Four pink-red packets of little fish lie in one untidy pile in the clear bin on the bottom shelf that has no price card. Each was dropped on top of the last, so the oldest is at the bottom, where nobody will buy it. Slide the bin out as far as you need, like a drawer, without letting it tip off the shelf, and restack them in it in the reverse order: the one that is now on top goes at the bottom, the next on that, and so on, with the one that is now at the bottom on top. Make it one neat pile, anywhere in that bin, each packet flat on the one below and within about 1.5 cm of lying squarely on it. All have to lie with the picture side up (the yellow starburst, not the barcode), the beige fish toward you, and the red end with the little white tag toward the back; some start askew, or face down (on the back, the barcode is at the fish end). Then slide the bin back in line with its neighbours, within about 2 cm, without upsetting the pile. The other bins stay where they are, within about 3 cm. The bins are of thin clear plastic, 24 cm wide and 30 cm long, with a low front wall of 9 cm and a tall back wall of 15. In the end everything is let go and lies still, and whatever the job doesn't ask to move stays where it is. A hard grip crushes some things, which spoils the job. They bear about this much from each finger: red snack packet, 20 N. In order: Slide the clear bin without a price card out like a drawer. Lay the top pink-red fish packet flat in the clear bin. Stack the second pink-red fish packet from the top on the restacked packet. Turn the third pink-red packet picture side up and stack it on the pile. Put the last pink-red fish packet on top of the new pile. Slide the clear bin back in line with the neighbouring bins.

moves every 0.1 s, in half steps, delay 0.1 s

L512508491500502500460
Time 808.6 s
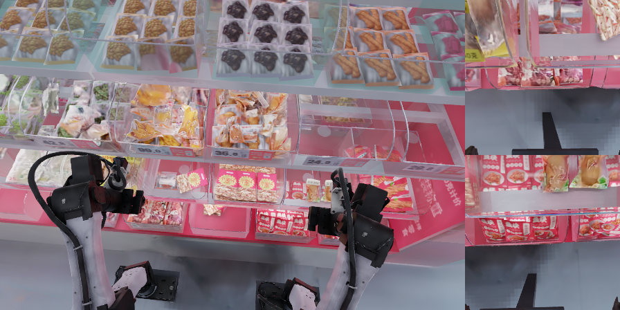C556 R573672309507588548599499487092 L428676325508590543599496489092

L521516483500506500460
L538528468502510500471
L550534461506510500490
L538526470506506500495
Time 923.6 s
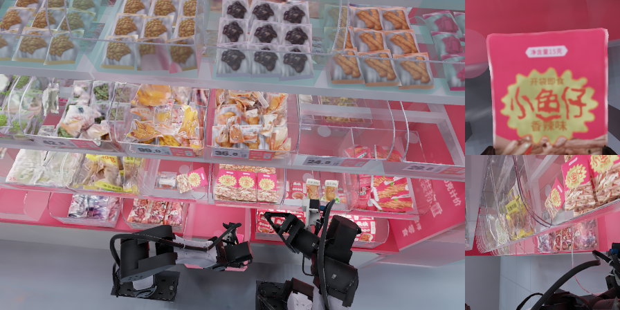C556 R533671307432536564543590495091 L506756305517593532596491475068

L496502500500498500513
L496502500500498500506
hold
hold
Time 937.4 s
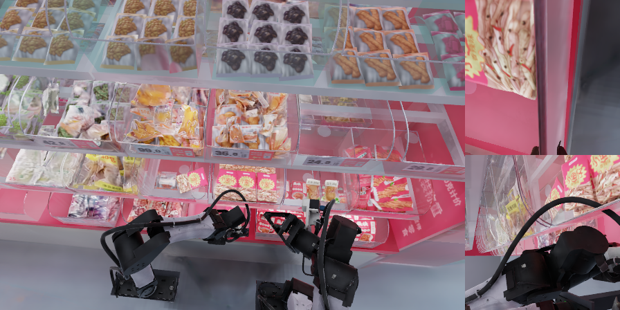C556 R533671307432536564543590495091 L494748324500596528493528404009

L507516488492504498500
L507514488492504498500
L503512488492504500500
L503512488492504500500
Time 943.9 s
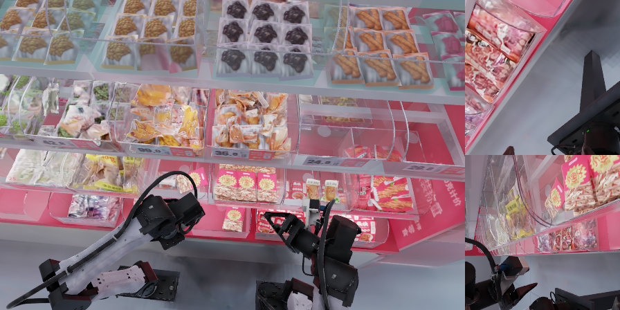C556 R533671307432536564543590495091 L456700308487597522549526416042

hold
hold
hold
hold
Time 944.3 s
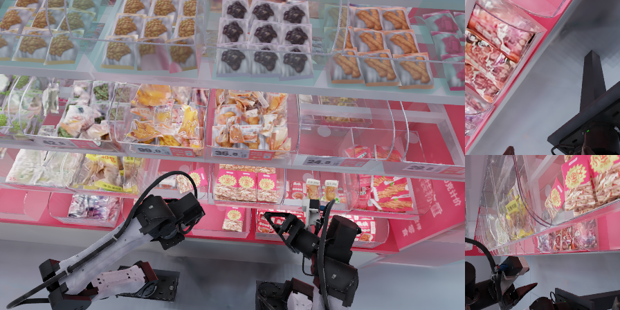C556 R533671307432536564543590495091 L456700308487597522549526416042

done
